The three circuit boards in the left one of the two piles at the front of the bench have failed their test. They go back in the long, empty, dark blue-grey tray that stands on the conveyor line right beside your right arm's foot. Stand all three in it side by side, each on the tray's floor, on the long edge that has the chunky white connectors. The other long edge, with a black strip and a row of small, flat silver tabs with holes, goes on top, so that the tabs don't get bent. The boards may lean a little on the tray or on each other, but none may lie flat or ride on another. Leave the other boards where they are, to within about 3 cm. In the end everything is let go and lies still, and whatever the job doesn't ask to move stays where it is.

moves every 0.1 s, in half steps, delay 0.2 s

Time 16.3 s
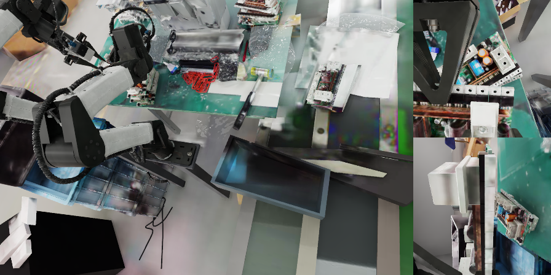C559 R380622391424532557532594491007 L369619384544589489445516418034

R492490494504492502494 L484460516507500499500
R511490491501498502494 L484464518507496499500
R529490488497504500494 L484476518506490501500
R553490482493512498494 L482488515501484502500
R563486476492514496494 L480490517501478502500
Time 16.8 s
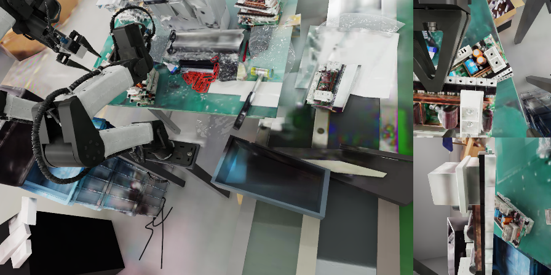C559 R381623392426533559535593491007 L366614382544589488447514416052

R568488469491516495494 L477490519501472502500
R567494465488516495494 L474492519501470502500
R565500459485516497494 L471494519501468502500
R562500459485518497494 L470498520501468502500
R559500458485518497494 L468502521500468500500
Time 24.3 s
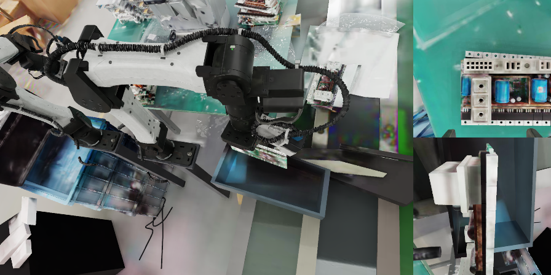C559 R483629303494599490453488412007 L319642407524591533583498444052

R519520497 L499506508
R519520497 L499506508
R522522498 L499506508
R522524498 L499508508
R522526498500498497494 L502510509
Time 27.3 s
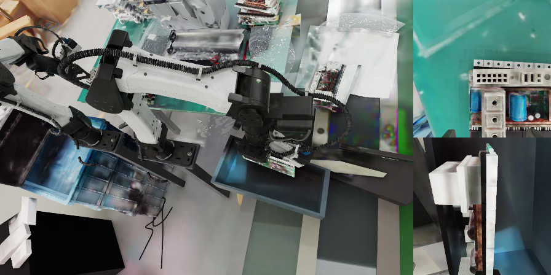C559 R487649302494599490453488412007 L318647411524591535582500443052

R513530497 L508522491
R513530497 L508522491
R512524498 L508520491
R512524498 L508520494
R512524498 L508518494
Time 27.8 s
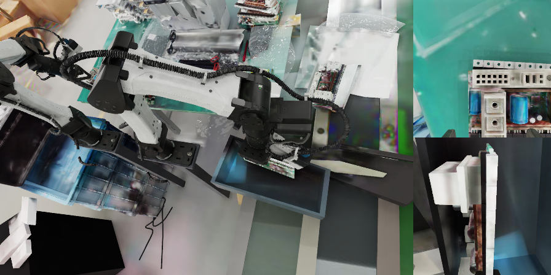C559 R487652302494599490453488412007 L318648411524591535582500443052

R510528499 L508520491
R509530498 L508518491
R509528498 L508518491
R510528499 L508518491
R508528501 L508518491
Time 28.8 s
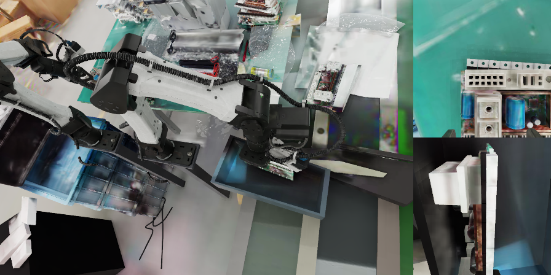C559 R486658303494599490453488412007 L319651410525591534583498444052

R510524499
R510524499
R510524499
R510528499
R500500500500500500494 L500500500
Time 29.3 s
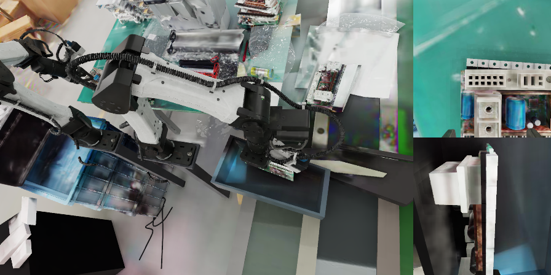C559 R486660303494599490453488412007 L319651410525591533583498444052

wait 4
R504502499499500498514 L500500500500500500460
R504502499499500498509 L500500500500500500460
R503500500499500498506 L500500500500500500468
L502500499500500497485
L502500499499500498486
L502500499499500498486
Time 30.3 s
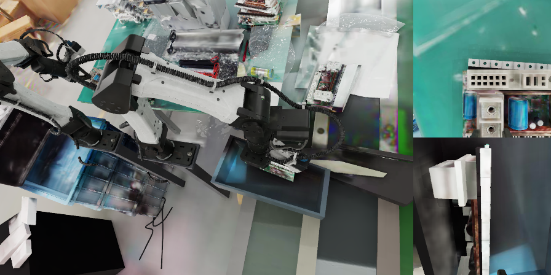C559 R486660303494599490453488412015 L319651410524591534583499444015

hold
R500482500 L502490499
R501464502 L502482499
R497444513503498500500 L506464498500498500490
R494422521507498499500 L510448497498496501490
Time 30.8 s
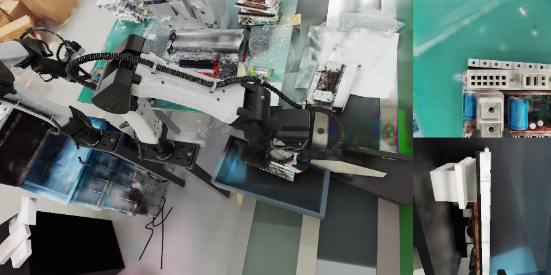C559 R487660302495599490453488412015 L319651410524591534583499444015

R482414541516494497500 L516434497497492503490
R470416561524490498500 L520422499497488503490
R459426579533486499500 L521418500498484504490
R456432591538484499500 L522422498497482503490
R455438595541484499500 L523426494497480503490
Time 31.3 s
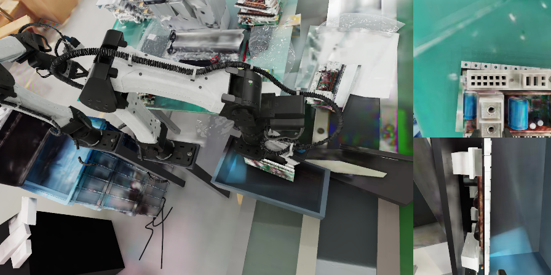C559 R485649306498600492454492412015 L322646410522592531584498446015

R453442599540484501500 L525426492497480503490
R451446601538484502500 L526426491497478503490
R448448600537484503500 L528426493497478503490
R447450599535488505500 L529430491495474504490
R446450600534490506500 L531434490494470505490
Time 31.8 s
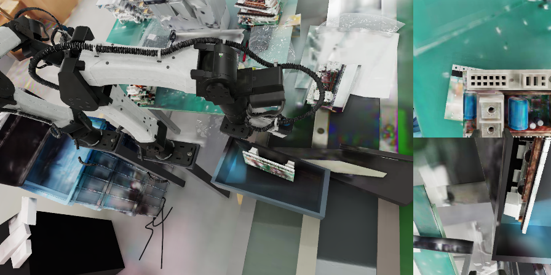C559 R481638320503599509462510408015 L328636409519594528588496453015

R444452599534490506500 L534438487494468505490
R443452597535492505500 L534440487494466505490
R440454594535492505500 L535442489494466505490
R438454594536492506500 L535444489497466505490
R432458593538490505527 L535448489497468505490
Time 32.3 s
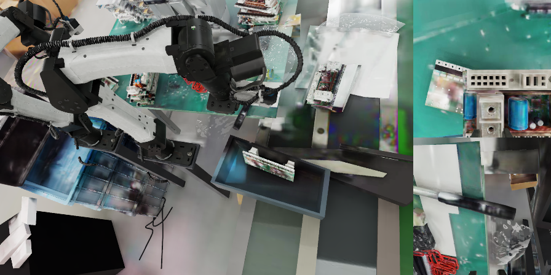C559 R474630336505597524470524408015 L337629408513597522594495465015

R429458590539490506527 L535454489497470505490
R427460587539490506513 L536458490497470505490
R428460586539490504500 L538462492497472505490
R424464584539490504500 L539466494497472505490
R425464581541490502500 L537468495497472505490
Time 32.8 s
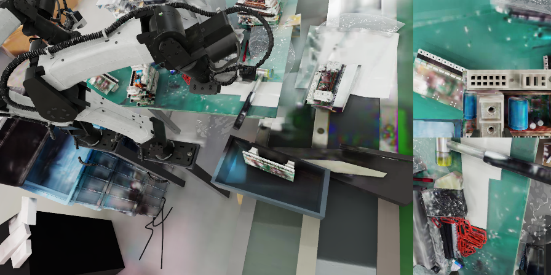C559 R464624351504591540477540411041 L347624406508598519597496478015

R428464579540490501500 L537470495498472504490
R430464579541490499500 L537470495498474504490
R429466575540488498500 L539472496498474504490
R428466573541490497500 L539470496499476506490
R427468569541490497500 L540472498499476506490
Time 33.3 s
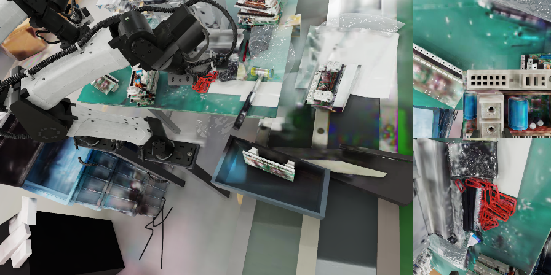C559 R448620363501584555483554418041 L358622403505599514599496489015

R426468567543490498500 L539472496499478506490
R426468562543490498500 L539474496501478504490
R427470559541490499500 L537476495501478504490
R426470554540492498500 L540476495501478504490
R427472550539494496500 L540476498499480506490
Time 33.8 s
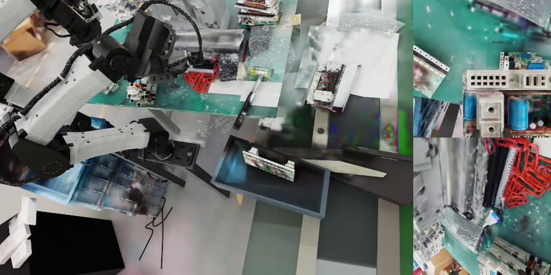C559 R431619372498572569491569428041 L368620401502599510600498498015

R432474546539498496500 L540476498499480506490
R437474543539500496500 L539478496501480504490
R441472542540504495500 L532478494501482504490
R444470542540506495500 L523478496502484506490
R471464537534510497500 L511478501504488505490
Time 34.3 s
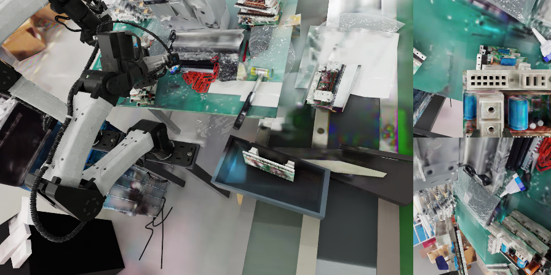C559 R411620378488559580500580440041 L379620400501600506600499507015

R482460538533514499500 L500480503504492505490
R486458540533514499500 L491480505505494503490
R470464536533506499500 L490482506505496503490
R476464531528506500500 L490482506505498503490
R487464534528508500500 L491482508505498503490
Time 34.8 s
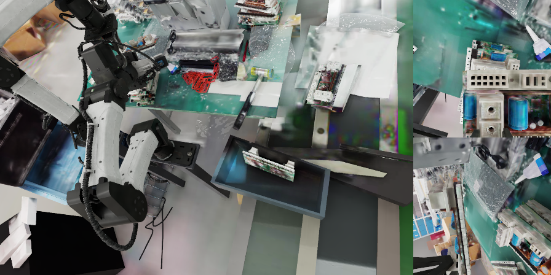C559 R401622381488551585504586449041 L383619399500600505599500512015

R493466535527506501500 L492484506505498503490
R493474535524502501500 L494488505
R490474532523500502500 L494496502
R484470531523498502500 L496498501
R483470530521496500500
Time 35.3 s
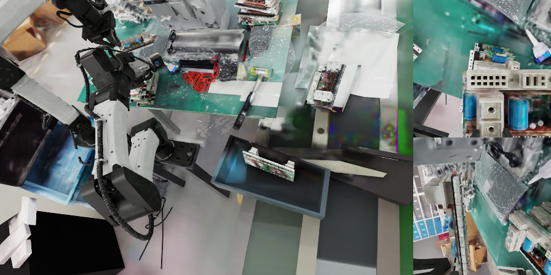C559 R398622385491544589504590456041 L382617399498600507599501513015

R483470527521496500500
R488468523518496500500
R489468517517496502500
R490468513516496500500
R492470512513496500500
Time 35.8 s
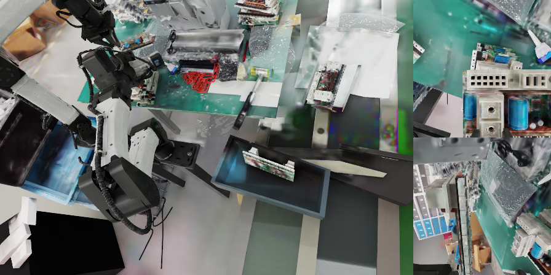C559 R397622388490540591503592460041 L382617399498600507599501513015

R493474511513496500500
R492474509513496500500
R492478509512496498500
R494484505506496498500
R495492504
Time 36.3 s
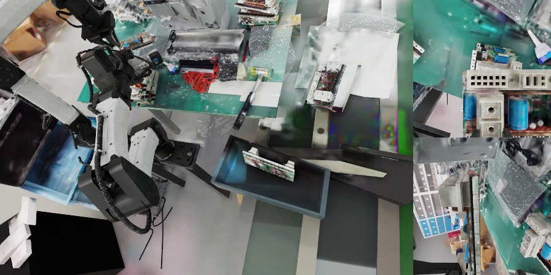C559 R397620389490536593503593464041 L382617399498600507599501513015

R498496501
R497496500
R497496500
R497496500
R497496500
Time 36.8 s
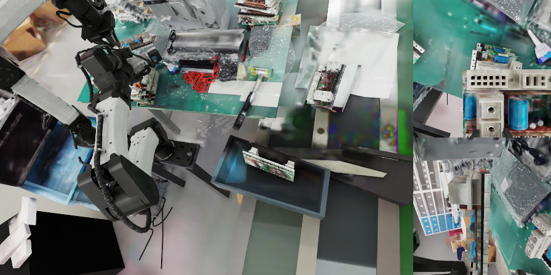C559 R396619389489535593504594465041 L382617399498600507599501513015

R497496500
R497496500
R500496500
R500496500
R500496500
R500496500
R500496500
R500496500
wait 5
R495508509500498500500
R493514519
R490516532501496502500
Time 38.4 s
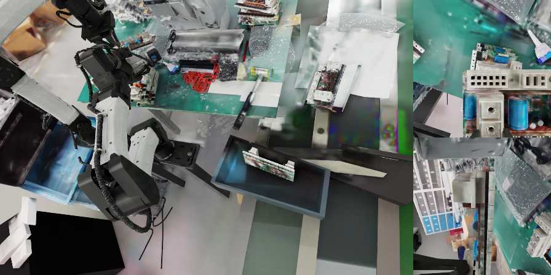C559 R396618390489534593504594466041 L382617399498600507599501513015

R491514536
R494508531506498501500
R496504524507498502500
R499502514507498502460
R502502509506500501460
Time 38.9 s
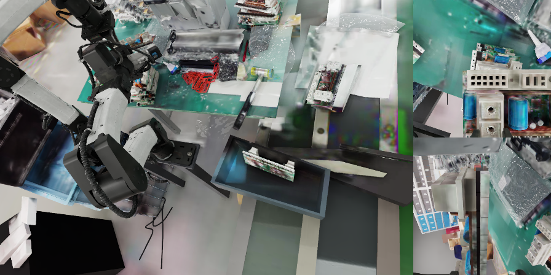C559 R394621395487537592505593463041 L382617399498600507599501513015

R503506503504500499482
R501508502504500499493
R501508502503500497493
R501508502503500497493
R501508502 L500502497500500500514
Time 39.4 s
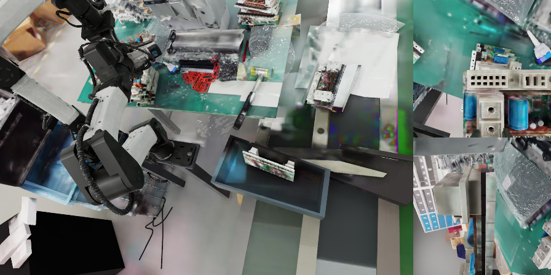C559 R394621396487535593504594465007 L382617400498600507599501513015

R503508500 L500502497500500500513
R502506499 L500502497498500501511
R501494502
R500484503505500503493
R500484503505500503493
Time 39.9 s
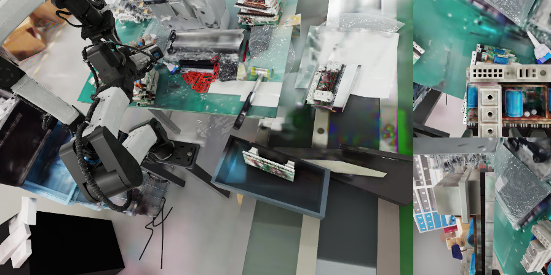C559 R394624396487538592507593463007 L382617400498600508599501513027

R500484503505500503493 L500492500500502500525
R500484503505500503493 L500480503500502500525
R500484503505500503493 L498468504498500501513
R500488503 L495464504
R517488496498502504493 L483478498492498506500
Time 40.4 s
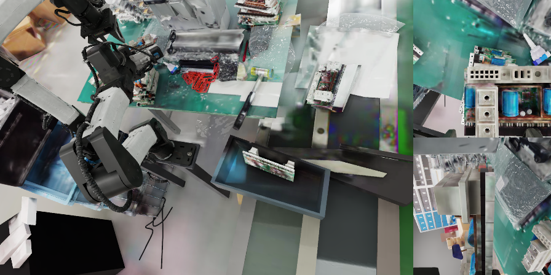C559 R394624396487537592507593464007 L382614401500600510599499513052

R535490489493504504493 L474494493489496509500
R557492478484506503493 L458502488488492510500
R565498469476504502493 L448500491488488507500
R564506462469502503493 L443502491490482506500
R559516456461498504493 L440504488490480503500
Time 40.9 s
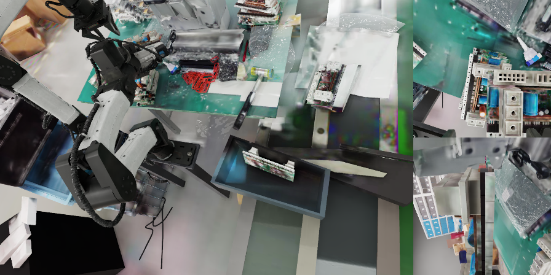C559 R403620395492536593501593464007 L381609402500599511599498515052

R553522451458494506493 L439510483491480502540
R550524448457492507493 L436516483490478501540
R546524446458492509493 L440520488490478501522
R540530445456490513493 L445524494492478499500
R536528444456490513493 L449526498494482499500
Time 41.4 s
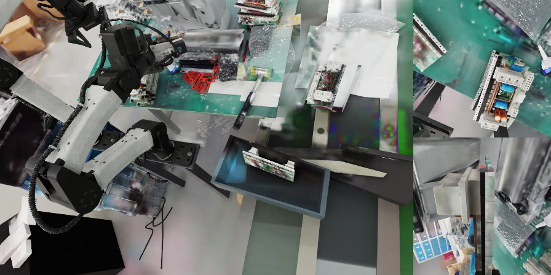C559 R422617389502548588496588452007 L371610403498600508596500527092

R535524442456492516493 L453526503496484498500
R532522439457492517493 L455524509497486497500
R533522436459494519494 L458526512500488497500
R530522433457496520493 L458528512500490497500
R524522433457496523494 L458528512500492497500
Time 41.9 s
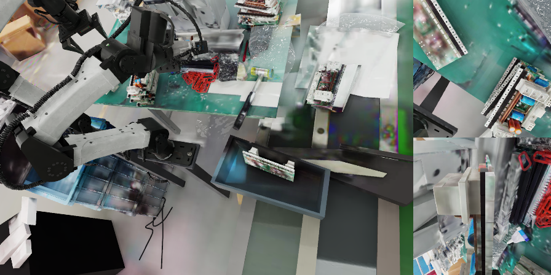C559 R439618381507566575489575435007 L361614403496600503592502540093

R520522431455498524494 L456526513502494496500
R521524425451502525494 L456526513502496496500
R519526419448506525494 L458526512502496496500
R519528411445508528494 L459526513502496496500
R513532403442510527494 L459528513500496497500
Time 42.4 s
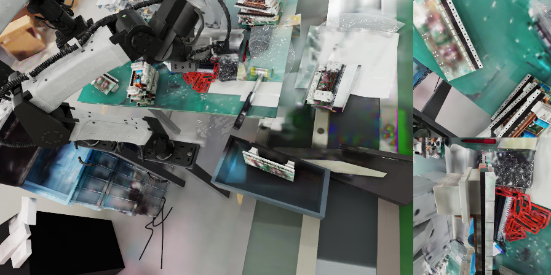C559 R454618371508580559482560422007 L352619406496600502588502547093

R509532399439512530494 L459528513500496497500
R501532395440512532494 L459530513500496497500
R498532392443514532494 L459534513499494496500
R493532389443514532494 L459538513497494497500
R490530388446512532494 L461540512497492497500
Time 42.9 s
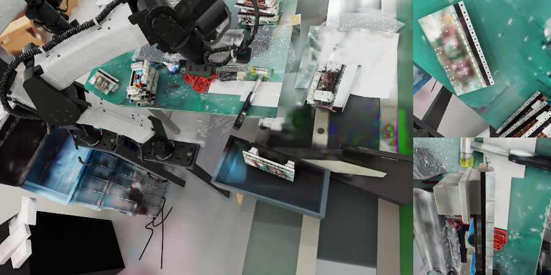C559 R467620358511593536471537412007 L343623409497600503585501553093

R484530388453508531494 L462544514497492497500
R483528389460506531494 L462548514495492497500
R479528390466504531494 L463550515495492497500
R477526394472500532494 L463552515495492497500
R475526398474498532494 L463554512495490497500
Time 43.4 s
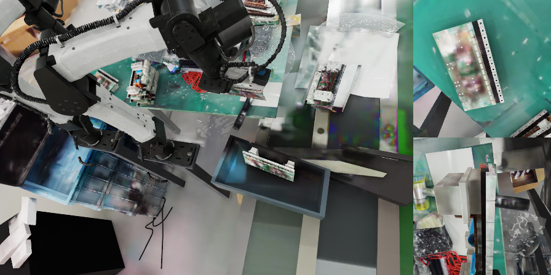C559 R476624340511598515460518410007 L335627411497600503580501560093

R475526401476498531494 L463554512495488497500
R475526404478496529494 L465556511493488495500
R476528406480496529494 L466558510493488495500
R480528407482496528494 L468560508493486495500
R481526412482496528494 L471560506495486497500
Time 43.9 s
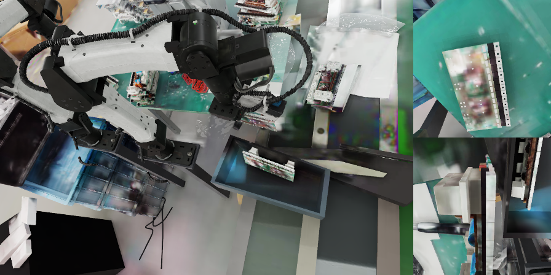C559 R480628321508600504455507411007 L328634414497600502574501567093

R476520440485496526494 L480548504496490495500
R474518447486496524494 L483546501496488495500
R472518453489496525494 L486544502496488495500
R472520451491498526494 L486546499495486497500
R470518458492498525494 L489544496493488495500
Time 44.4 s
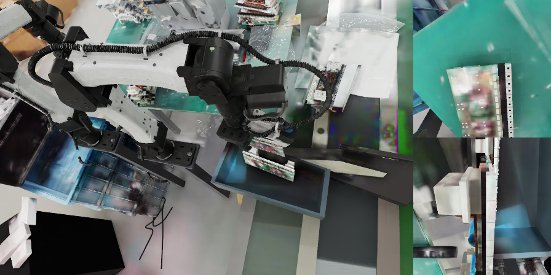C559 R483631308506600497454500411007 L323640416498600502570501571093

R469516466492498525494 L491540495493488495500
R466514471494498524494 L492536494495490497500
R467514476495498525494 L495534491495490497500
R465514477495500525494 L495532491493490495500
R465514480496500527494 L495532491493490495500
